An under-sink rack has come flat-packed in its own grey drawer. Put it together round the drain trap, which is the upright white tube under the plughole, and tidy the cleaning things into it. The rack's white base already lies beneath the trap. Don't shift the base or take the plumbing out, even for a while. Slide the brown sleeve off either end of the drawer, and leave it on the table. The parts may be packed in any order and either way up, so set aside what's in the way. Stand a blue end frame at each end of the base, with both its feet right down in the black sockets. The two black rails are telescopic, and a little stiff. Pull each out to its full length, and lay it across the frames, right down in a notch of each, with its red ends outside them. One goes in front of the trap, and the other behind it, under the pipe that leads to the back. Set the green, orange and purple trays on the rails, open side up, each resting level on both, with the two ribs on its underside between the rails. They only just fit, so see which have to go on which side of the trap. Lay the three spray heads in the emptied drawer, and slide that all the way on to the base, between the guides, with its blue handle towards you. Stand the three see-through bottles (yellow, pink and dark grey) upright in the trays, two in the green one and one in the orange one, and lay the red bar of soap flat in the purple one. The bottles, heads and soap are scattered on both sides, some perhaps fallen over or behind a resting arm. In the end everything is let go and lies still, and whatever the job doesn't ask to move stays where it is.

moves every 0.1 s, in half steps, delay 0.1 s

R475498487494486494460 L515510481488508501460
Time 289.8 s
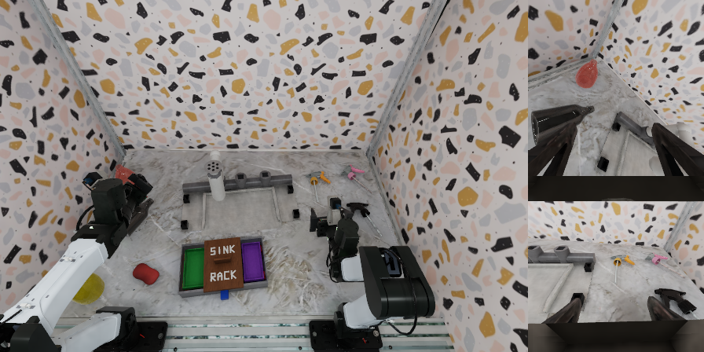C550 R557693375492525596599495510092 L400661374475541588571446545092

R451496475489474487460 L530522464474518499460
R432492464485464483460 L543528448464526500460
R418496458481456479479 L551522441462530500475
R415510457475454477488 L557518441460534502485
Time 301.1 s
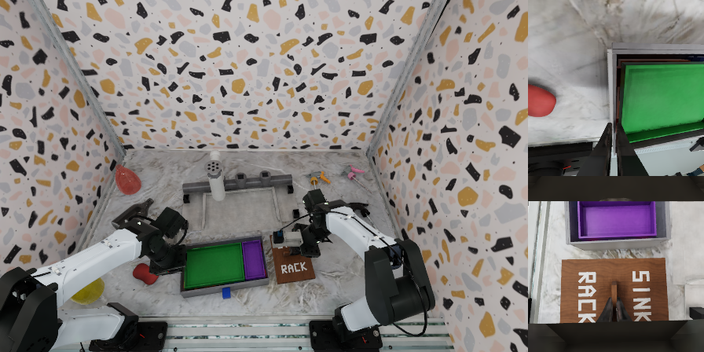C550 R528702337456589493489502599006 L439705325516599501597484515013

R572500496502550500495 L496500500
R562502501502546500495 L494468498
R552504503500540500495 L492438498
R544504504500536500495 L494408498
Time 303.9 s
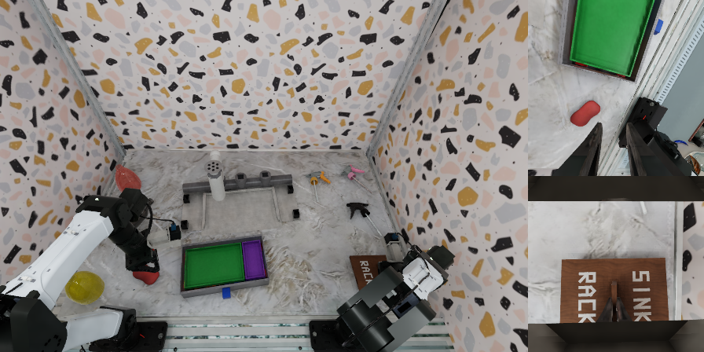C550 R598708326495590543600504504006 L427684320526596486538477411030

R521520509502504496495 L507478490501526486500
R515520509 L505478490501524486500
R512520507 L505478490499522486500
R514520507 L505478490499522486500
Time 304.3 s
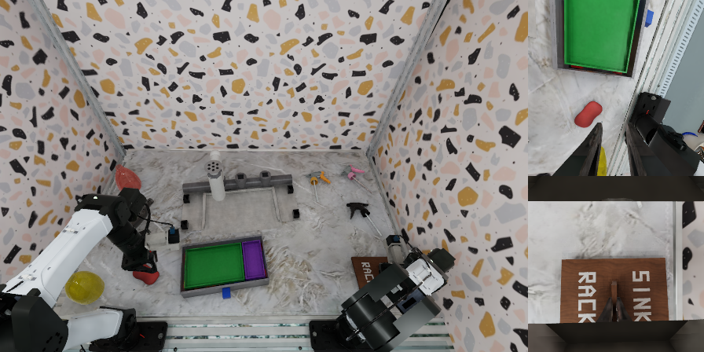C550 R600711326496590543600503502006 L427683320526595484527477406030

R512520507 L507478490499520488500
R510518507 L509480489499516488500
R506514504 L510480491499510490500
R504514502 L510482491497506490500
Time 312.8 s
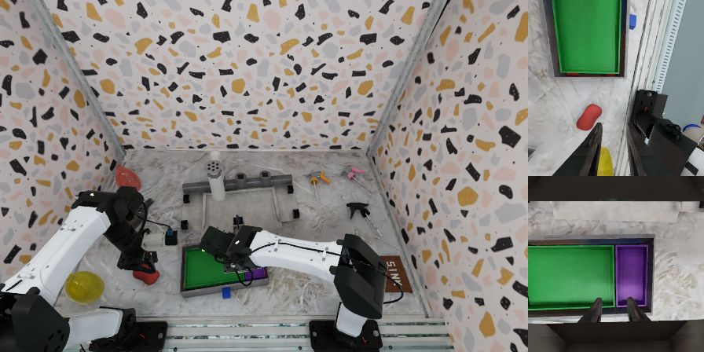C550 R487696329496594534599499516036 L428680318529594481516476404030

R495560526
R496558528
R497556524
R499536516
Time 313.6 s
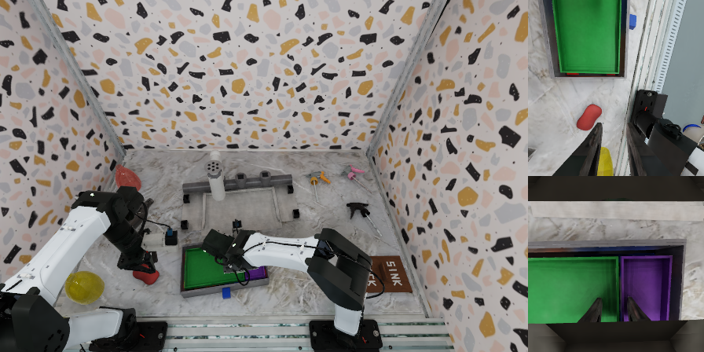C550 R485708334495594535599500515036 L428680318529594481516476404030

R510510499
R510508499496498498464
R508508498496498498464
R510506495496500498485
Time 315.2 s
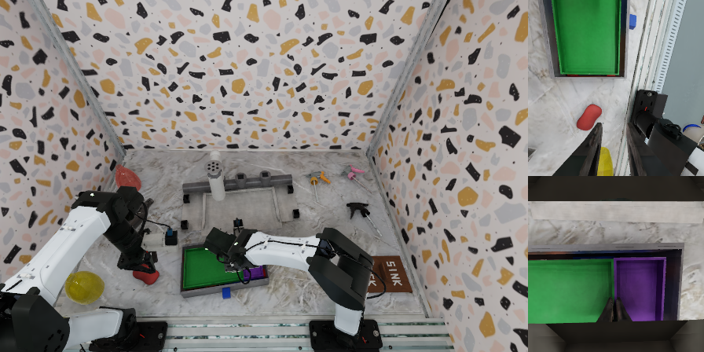C550 R486708335494594534599500516006 L428680318529594481516476404030

R502418494
R498426496
R494438500
R492452502504500508495
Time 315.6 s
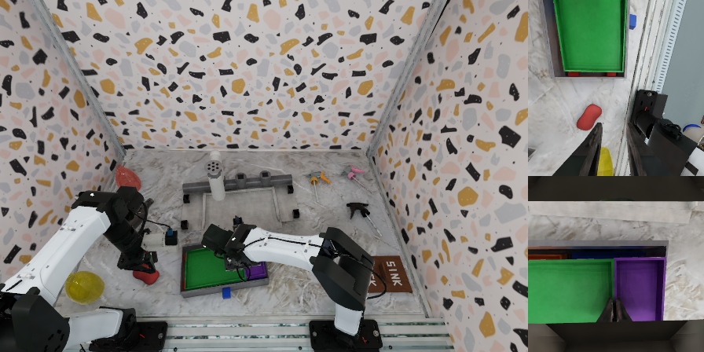C550 R488703333499595531598495517006 L428680318529594481516476404030

R488456505505502510495
R482456507505502512495
R480456507507502514495
R482460507505500514495
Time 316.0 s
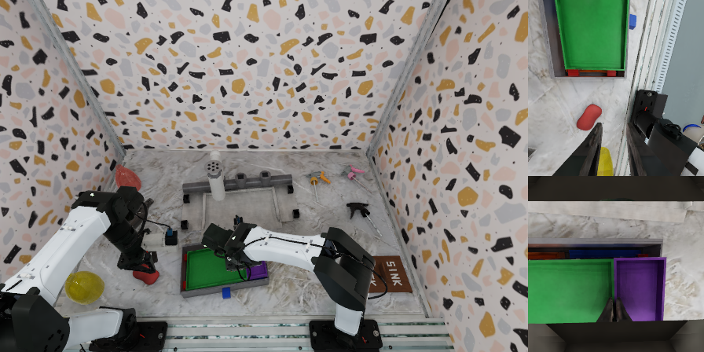C550 R488702333500595530598494517006 L428680318529594481516476404030

R486472505505500510495
R490488503
R496500500
R500506500
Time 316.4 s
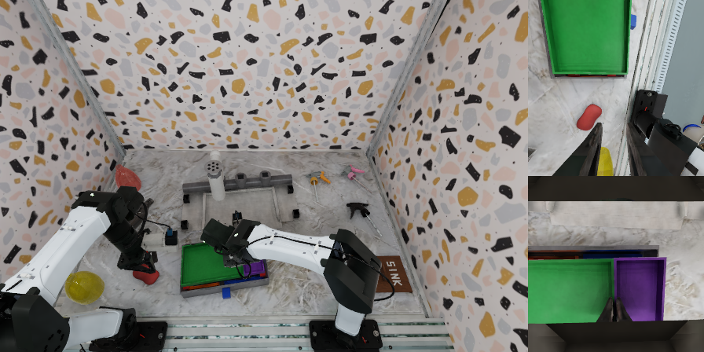C550 R486697334495594533599499517006 L428680318529594481516476404030

R500506500
R500506500
R500506500
R500506500
R500506500
R500506500
R500506500
R500506500
R500506500
R500506500
R500506500
R500504500
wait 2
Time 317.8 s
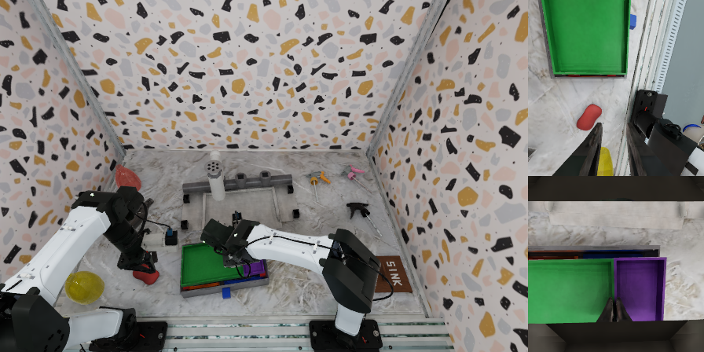C550 R486697334495594533599499517006 L428680318529594481516476404030

hold
R532500500500502500495
R562500501
R588498499500504500495
R570482500
R562476503504502506495
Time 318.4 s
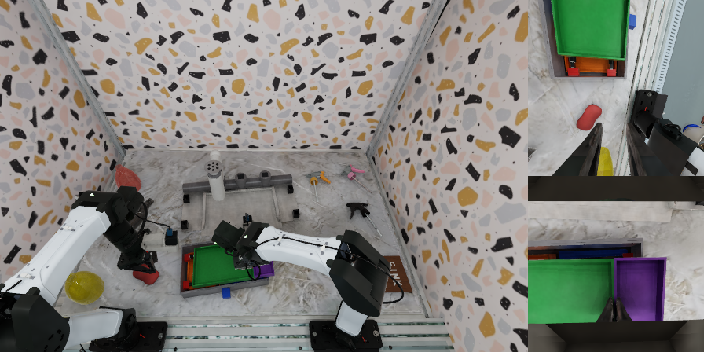C550 R496700334499595531599497513006 L428680318529594481516476404030

R564482500502500506495
R584490499
R568488498
R564488498502498504495
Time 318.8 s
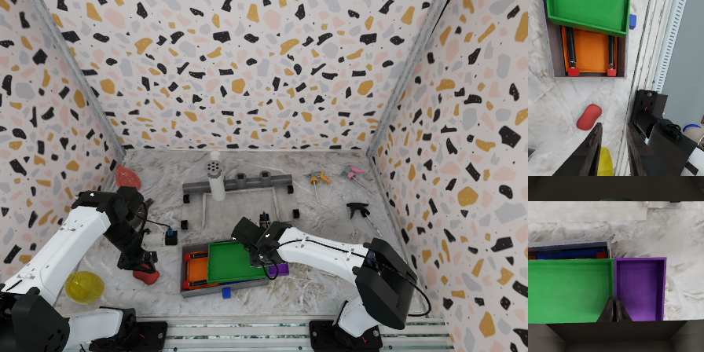C550 R508699334499595532600498509006 L428680318529594481516476404030

R568490496
R584494493500498502495
R566492496
R564492494500496502495
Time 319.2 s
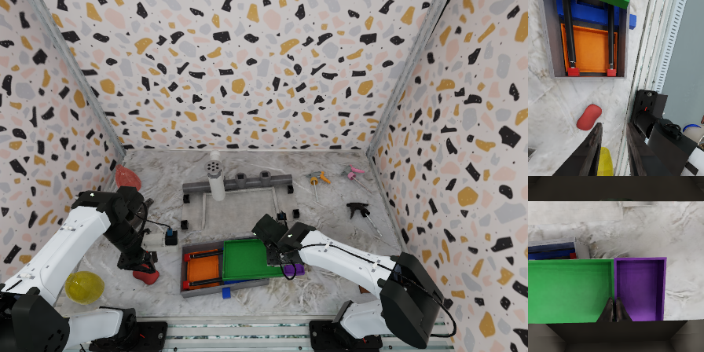C550 R519698335499594533600499506006 L428680318529594481516476404030

R570496492498496500495
R586498491
R566496492
R561500489498494500495
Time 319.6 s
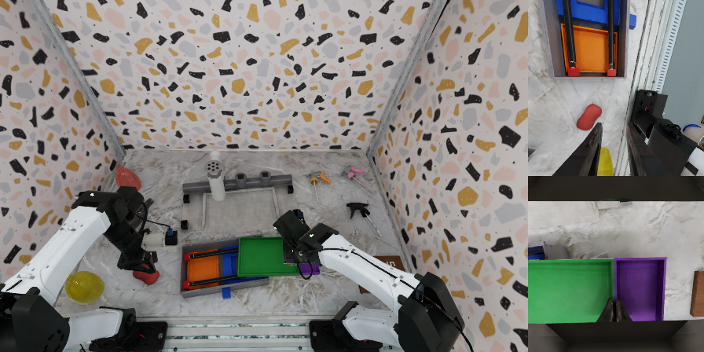C550 R531697336500594534600500502006 L428680318529594481516476404030

R565506488496494500495
R581510487496496500495
R561506489498494500495
R553518489498490500495
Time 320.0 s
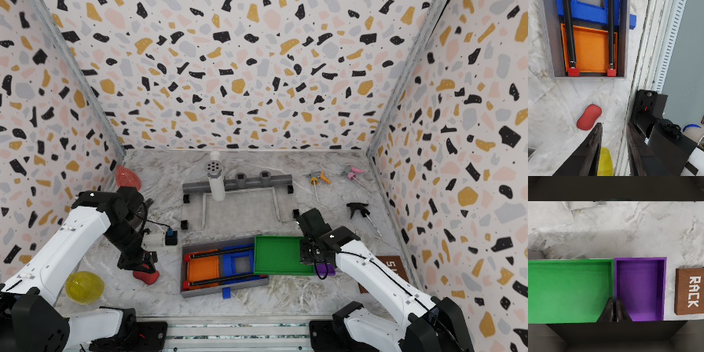C550 R544698336501594534600499498006 L428681318529594481516476404030

R551532489498488502495
R562540493498490502495
R544528498502490504495
R524530503504486502495
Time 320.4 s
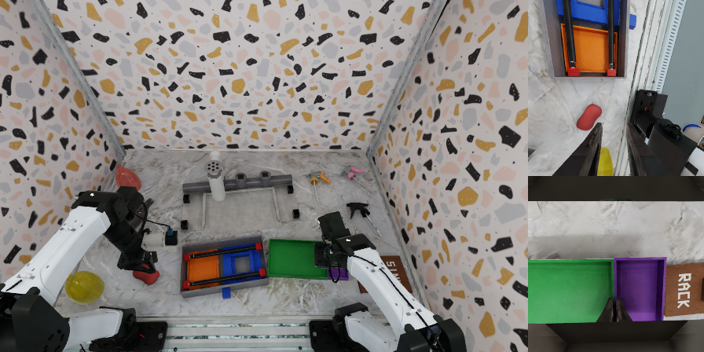C550 R554703334502595531600500495006 L428681318529594481516476404030

R514536501504486500495
R508536504504488504495
R506530508506490504495
R501520512506492504495
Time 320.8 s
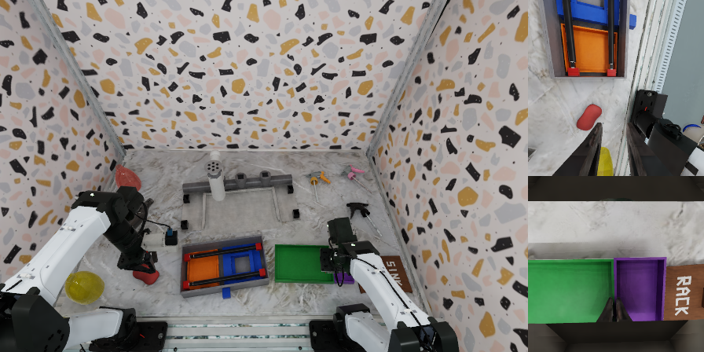C550 R559709333503595530600498497006 L428681318529594481516476404030

R495516510506492506495
R492516508506492506495
R492518506504494506495
R490518505502494504495
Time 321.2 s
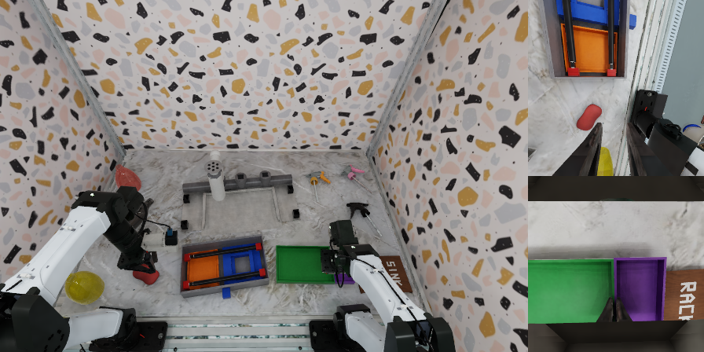C550 R560712333502595531600498498006 L428681318529594481516476404030

R490518505502494504495
R490516505504494506495
R492512502504496506495
R492506500502494504495
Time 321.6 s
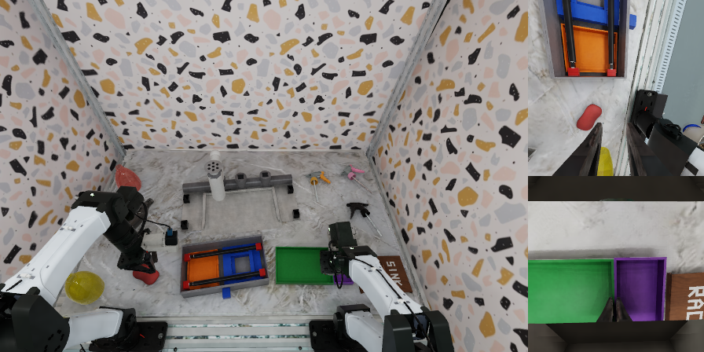C550 R559715334501595532600499499006 L428681318529594481516476404030

R494504498
R496504498
R496504498500496502521
R496504496500496502521
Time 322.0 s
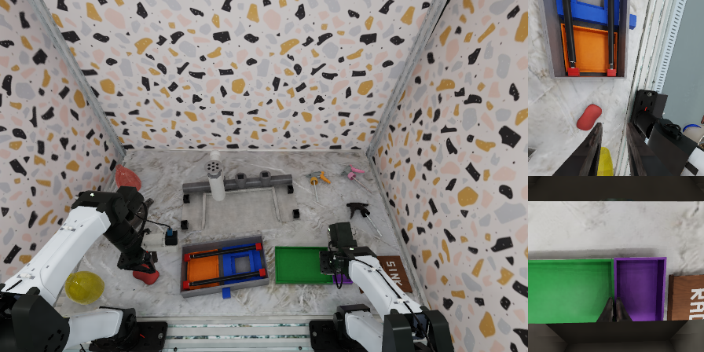C550 R559715334501594533600499499008 L428681318529594481516476404030

R496504496500496502516
R498504494
R498502494
hold
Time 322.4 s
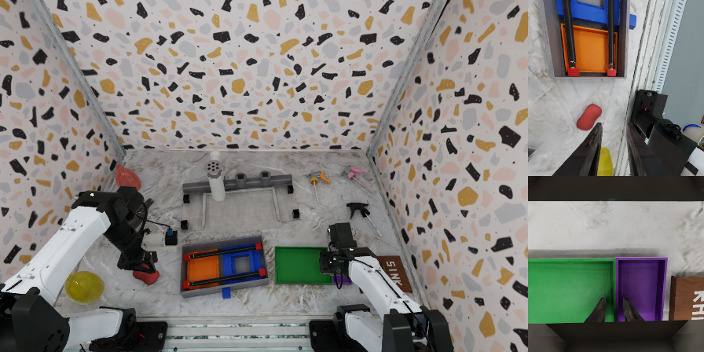C550 R559715334500594533600500501025 L428681318529594481516476404030

hold
hold
hold
hold
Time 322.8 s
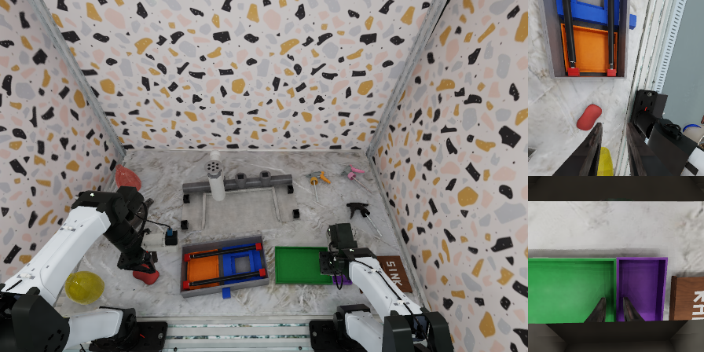C550 R559715334499594533600500501025 L428681318529594481516476404030

R490458499
R480414501
R466408506502488498500
R458424508504476496500
R458466492497466490500
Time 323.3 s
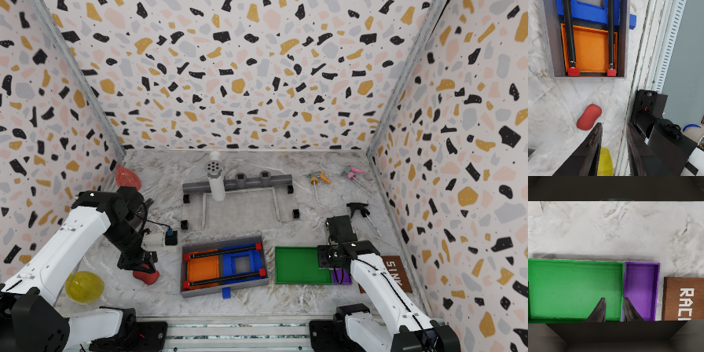C550 R554704336496593536600501507025 L428681318529594481516476404030

R459482490495458488500
R452478503501454488500
R445474513505450488500
R437474516507448490500
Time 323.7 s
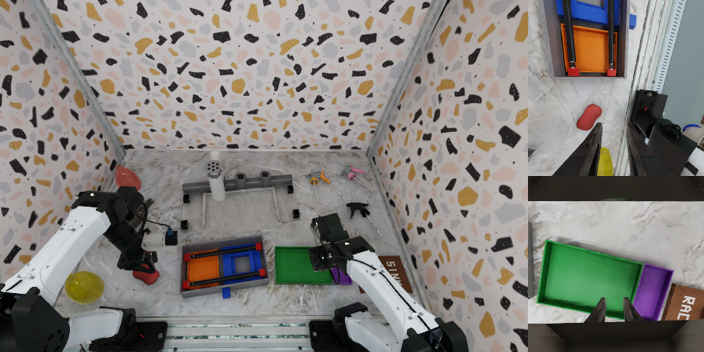C550 R547702334492594533596498528025 L428681318529594481516476404030

R435474518507450490500
R433474520509450489500
R431472522512450491500
R429472524512448491505
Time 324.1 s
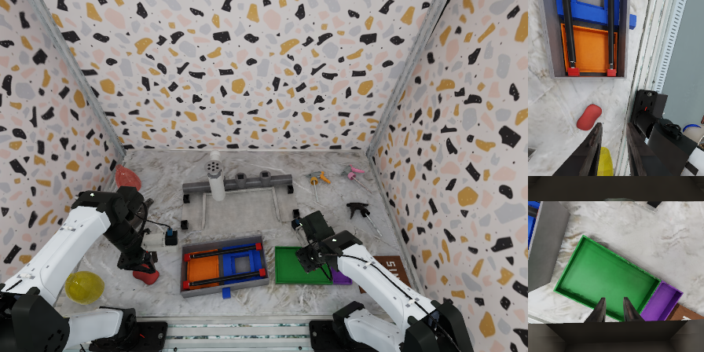C550 R536700334487594531584494554025 L428681318529594481516476404030

R429470524514448493505
R425470524514448493500
R423470522512448495500
R423472522512446493500
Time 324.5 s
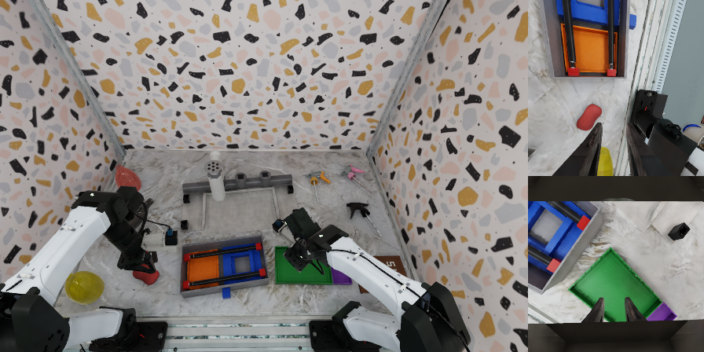C550 R526698336483594529566489574030 L428681318529594481516476404030

R421474522512446495500
R419474518510446495500
R419474517510444495500
R417474517510444495500
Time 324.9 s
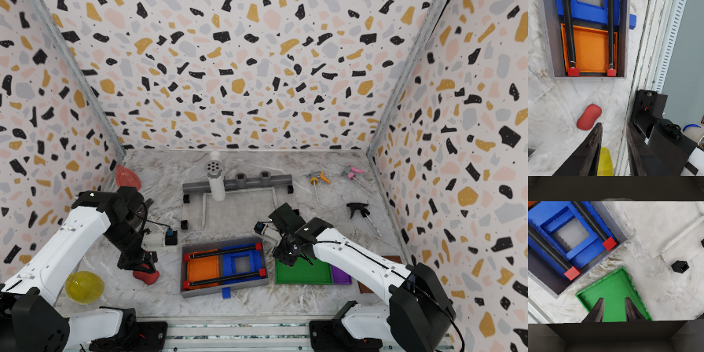C550 R516696338479594527544484588030 L428681318529594481516476404030

R419476513508444496500
R422478510508444496500
R426480508506442496500
R434486504506442494500
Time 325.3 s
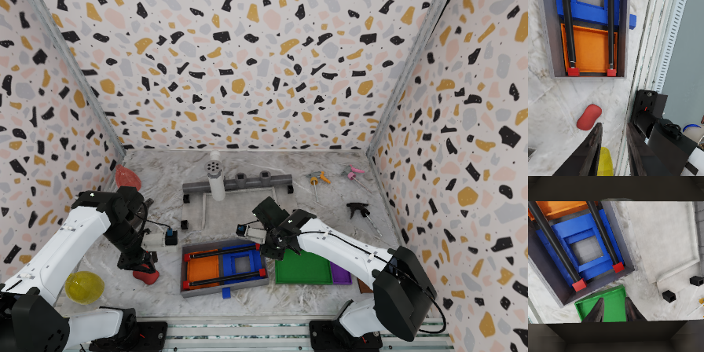C550 R505693340475594524518480596030 L428681318529594481516476404030

R440490501504444494500
R458494498502458496500
R468502498500470496500
R472510496500480498500
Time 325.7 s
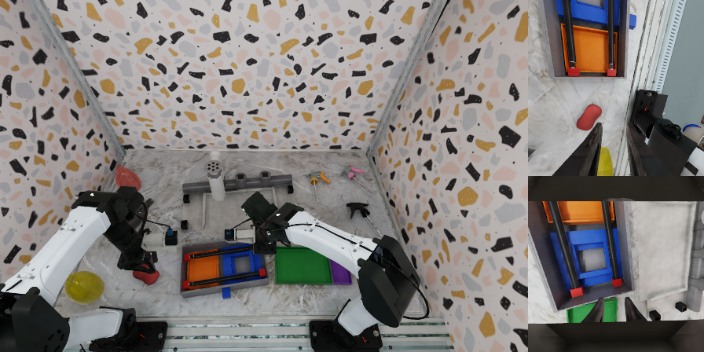C550 R497692342472594520495477597030 L428681318529594481516476404030

R470512498500486498500
R470512500500490500500
R470510504500492502500
R470508506500492504500
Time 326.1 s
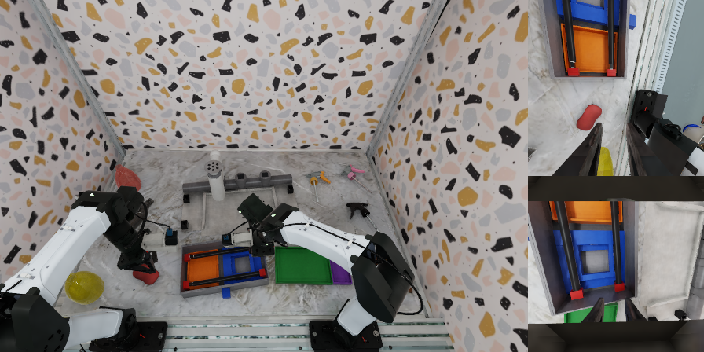C550 R496695341473595518488478597030 L428681318529594481516476404030

R468508506500492504500
R468506504500492504500
R472502502500494504500
R476498501
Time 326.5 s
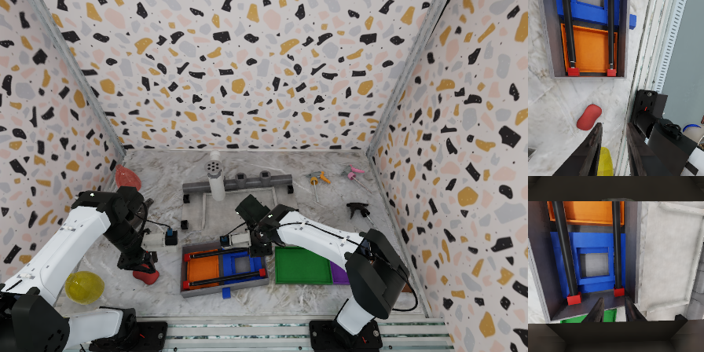C550 R494697341473595517485478597030 L428681318529594481516476404030

R480494503
R482496503
R482496501
R482496501
R484496503
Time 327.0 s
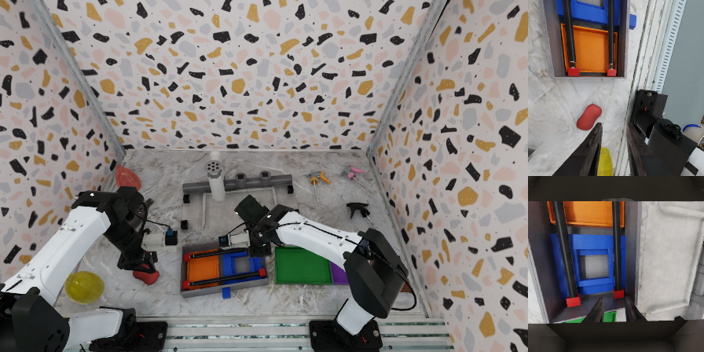C550 R493697341472594517485478596030 L428681318529594481516476404030

R488496503
R494498500
hold
hold
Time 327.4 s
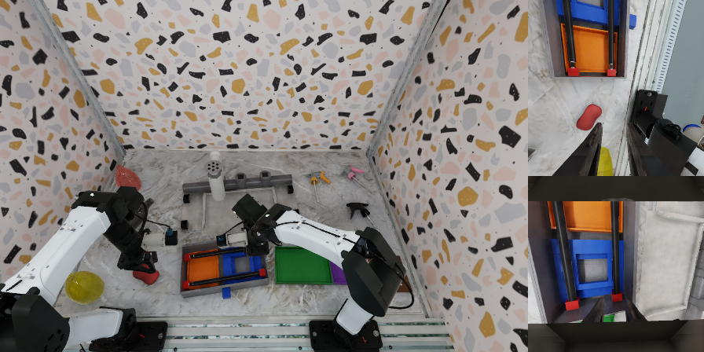C550 R491696342471594517484478596030 L428681318529594481516476404030

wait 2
R490528507 L499490522506490500500
R479556511500496498500 L500482544514480499500
R479558511 L501480548514480499500
R480564509 L500472568522474501500
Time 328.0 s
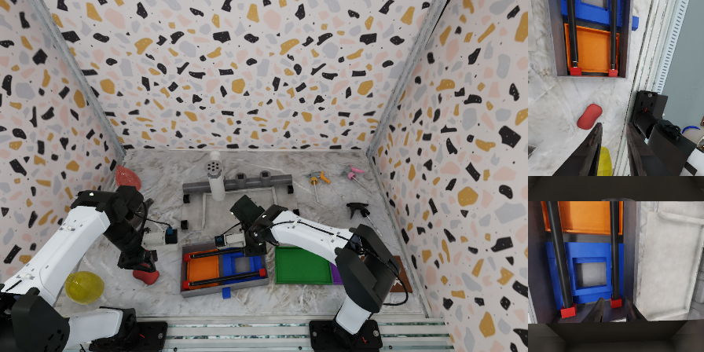C550 R489700343471594516483478596030 L428680320530594484519477405030

R482562509 L500470580524468501500
R484562507 L501466592526464501500
R488562505 L499466598528460500500
R496542502 L498466600528458502500
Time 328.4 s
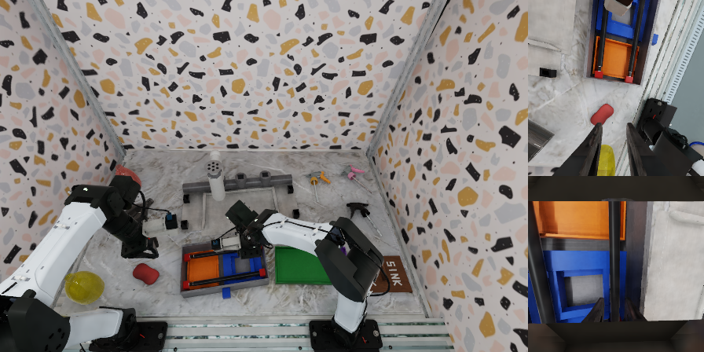C550 R485709344471594516482478596030 L428675329531595497532487406030

R500522500 L496466600528458502500
R504514498 L494474578522468503500
R510516495 L495484558516480501500
R512518493 L496490538512488501500
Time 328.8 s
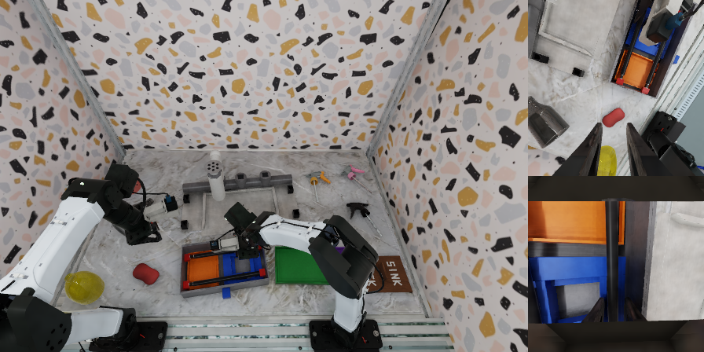C550 R483711346469594517482477596030 L428672338529595511548495412030

R514518491498500496470 L498492530510494501500
R514516493498500496470 L498492528510496501500
R512512493498500496487 L497492526508498502500
R512512493498500496487 L497492522508498502500
